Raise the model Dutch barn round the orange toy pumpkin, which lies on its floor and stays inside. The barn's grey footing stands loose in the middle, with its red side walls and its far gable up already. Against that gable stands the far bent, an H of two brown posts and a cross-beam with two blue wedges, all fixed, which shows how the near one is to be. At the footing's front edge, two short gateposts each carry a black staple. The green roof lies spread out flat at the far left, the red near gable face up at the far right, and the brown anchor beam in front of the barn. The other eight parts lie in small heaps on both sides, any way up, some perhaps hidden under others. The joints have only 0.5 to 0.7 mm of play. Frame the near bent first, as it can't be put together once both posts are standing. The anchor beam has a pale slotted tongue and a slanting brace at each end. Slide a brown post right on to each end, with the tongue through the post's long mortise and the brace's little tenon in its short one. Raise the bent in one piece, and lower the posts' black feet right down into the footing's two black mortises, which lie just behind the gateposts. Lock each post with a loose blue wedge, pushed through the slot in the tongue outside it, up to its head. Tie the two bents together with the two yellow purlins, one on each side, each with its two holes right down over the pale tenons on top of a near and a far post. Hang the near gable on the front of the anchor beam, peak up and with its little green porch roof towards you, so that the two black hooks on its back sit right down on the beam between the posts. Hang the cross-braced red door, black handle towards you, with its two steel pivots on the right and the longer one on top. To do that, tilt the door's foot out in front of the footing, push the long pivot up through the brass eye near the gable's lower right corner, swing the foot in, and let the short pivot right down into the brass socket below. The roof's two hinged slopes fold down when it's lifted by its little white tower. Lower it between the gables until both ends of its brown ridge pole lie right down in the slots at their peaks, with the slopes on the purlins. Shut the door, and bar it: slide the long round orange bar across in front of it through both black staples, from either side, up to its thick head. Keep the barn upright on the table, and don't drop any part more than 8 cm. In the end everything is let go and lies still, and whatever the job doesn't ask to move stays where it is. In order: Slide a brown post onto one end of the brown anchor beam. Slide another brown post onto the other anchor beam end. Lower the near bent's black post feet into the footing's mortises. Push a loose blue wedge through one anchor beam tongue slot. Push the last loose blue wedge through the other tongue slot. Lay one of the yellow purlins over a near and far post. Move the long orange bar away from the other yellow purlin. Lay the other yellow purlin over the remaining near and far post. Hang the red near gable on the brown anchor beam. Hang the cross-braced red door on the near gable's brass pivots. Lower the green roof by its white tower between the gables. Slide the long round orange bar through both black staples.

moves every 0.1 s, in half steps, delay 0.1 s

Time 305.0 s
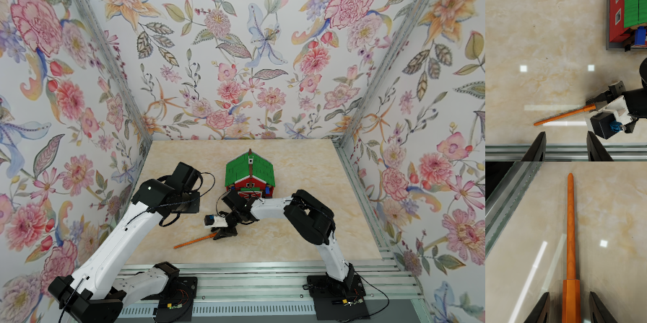C549 R470713331431565469466508594035 L454661339498591542600501503034

hold
hold
hold
hold
hold
R500500500499500499465
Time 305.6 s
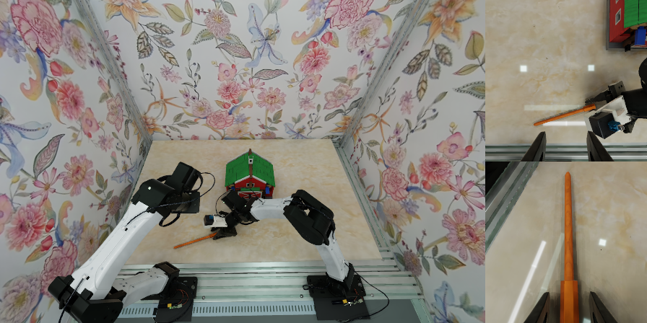C549 R469713331431566471467507594035 L454661339498591542600501503034

R500500500499500499465
R500498500499500499485
R500500500499500499486
R500498500499500499486
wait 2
R500500500
hold
